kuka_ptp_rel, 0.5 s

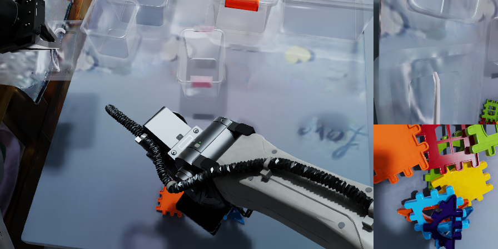R joints 49 100 69 -56 9 -7, 231 -8 68, 15 -6 -99, 81 -56 16, 55. L joints 14 129 131 -84 26 10, 463 266 175, 23 -40 -89, -2 -91 41, 5. Camera 22 6 726, 46 5 -88, 3 -100 -4

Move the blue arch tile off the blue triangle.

R: PTP_REL {A1 -0.34, A2 1.71, A3 -2.00, A4 3.72, A5 0.01, A6 -0.48}
R: GRIP(54.2)
L: GRIP(0.0)
